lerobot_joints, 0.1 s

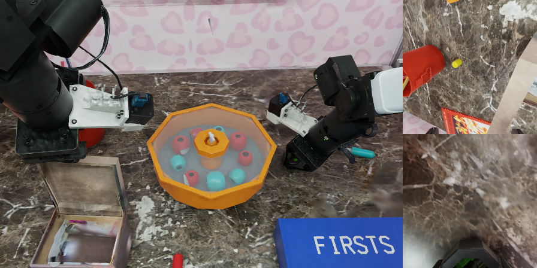R joints 10 110 66 -24 -13 -31, 401 -200 17, 31 29 -90, 67 -74 -1, 39. L joints -32 82 82 -69 -15 56, 285 174 215, 42 3 -91, -91 -6 -42, 55. Camera -56 19 543, 71 -4 -70, -6 -100 0
{"right_j1.pos": 9.6, "right_j2.pos": 110.1, "right_j3.pos": 65.6, "right_j4.pos": -24.4, "right_j5.pos": -13.5, "right_j6.pos": -30.5, "right_grip.pos": 40, "left_j1.pos": -32.4, "left_j2.pos": 82.2, "left_j3.pos": 81.6, "left_j4.pos": -69.2, "left_j5.pos": -14.6, "left_j6.pos": 56.3, "left_grip.pos": 57}

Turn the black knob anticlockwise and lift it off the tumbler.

{"right_j1.pos": 9.6, "right_j2.pos": 110.1, "right_j3.pos": 65.7, "right_j4.pos": -24.6, "right_j5.pos": -13.3, "right_j6.pos": -30.6, "right_grip.pos": 28, "left_j1.pos": -32.4, "left_j2.pos": 82.2, "left_j3.pos": 81.6, "left_j4.pos": -69.2, "left_j5.pos": -14.6, "left_j6.pos": 56.3, "left_grip.pos": 58}
